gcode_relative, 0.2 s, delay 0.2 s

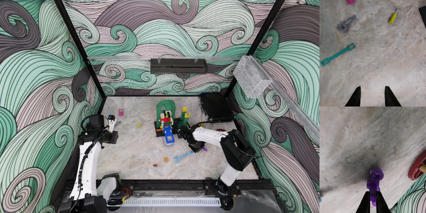R 237 -224 36, 14 -51 -85, 52 -69 50, 10. L 234 324 189, 47 -7 -88, -14 -99 0, 34. Camera -126 57 887, 64 0 -76, 0 -100 0

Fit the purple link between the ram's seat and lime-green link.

T1 G91 G1 X0.1 Y0.9 Z10.7 A0.1 B-0.5 C0.1 S0.0
T2 G91 G1 X0.0 Y0.0 Z0.0 A0.0 B0.0 C0.0 S34.7
